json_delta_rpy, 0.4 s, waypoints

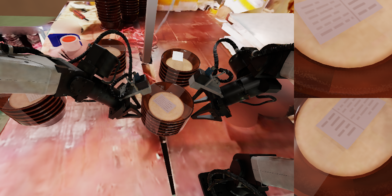R 200 -217 125, 11 68 -72, 96 -26 -10, 59. L 227 -42 95, -9 -75 -66, -100 4 9, 33. Camera -15 -14 465, 62 -14 -78, -13 -99 7

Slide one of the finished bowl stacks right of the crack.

{"right": {"position": {"x": -13.5, "y": -35.0, "z": 4.0}, "rotation": {"roll": -0.1, "pitch": -1.4, "yaw": -2.0}, "grip": 0.62}, "left": {"position": {"x": -8.5, "y": -69.2, "z": 21.4}, "rotation": {"roll": -6.4, "pitch": -2.5, "yaw": -9.4}, "grip": 0.34}}
